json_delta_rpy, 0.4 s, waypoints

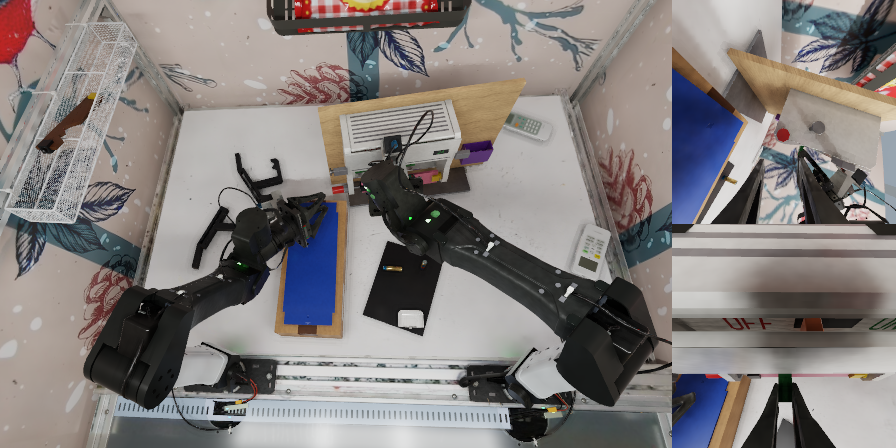R 379 -38 189, 78 12 -62, 14 -99 -1, 13. L 353 105 140, 70 -68 -22, 34 6 94, 35. Camera 0 5 853, 39 8 -92, 3 -100 -8

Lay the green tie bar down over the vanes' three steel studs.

{"right": {"position": {"x": 0.4, "y": 0.4, "z": -0.3}, "rotation": {"roll": -0.5, "pitch": 1.4, "yaw": -0.2}, "grip": 0.29}, "left": {"position": {"x": -0.1, "y": 0.0, "z": 0.2}, "rotation": {"roll": 0.0, "pitch": 0.1, "yaw": -0.1}, "grip": 0.38}}
